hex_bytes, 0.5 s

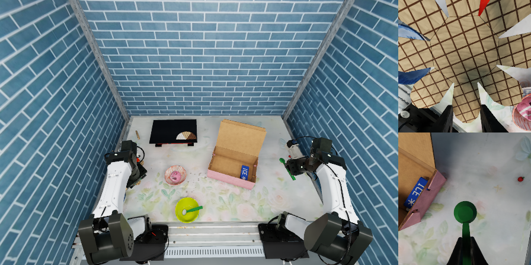R 428 709 389, -13 88 45, 96 1 27, 11. L -285 748 331, -13 98 12, 67 0 75, 34. Camera 889, 1 77 64, 100 -1 0

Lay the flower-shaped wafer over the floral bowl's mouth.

800800800800800800FFF7FB7E37FB7E67F97E2CA0
